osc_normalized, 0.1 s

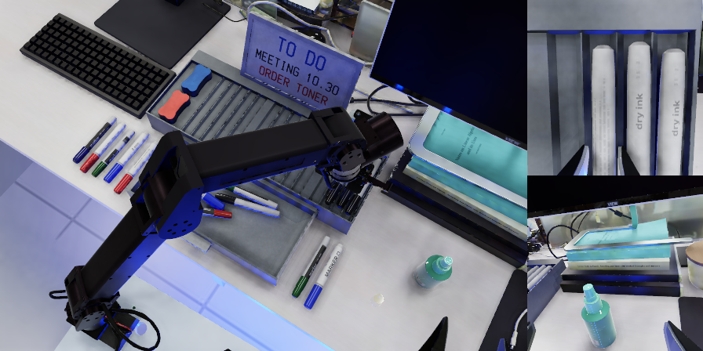R 241 -256 164, 98 19 -8, 18 -97 -17, 88. L 438 24 74, 33 -2 -94, -5 -100 0, 20. Camera 25 -26 867, 38 21 -90, 48 -88 0

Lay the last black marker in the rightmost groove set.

[0.000, 0.000, 0.000, 0.000, 0.000, 0.000, -1.00, 0.000, 0.000, 0.000, 0.000, 0.000, 0.000, 0.56]
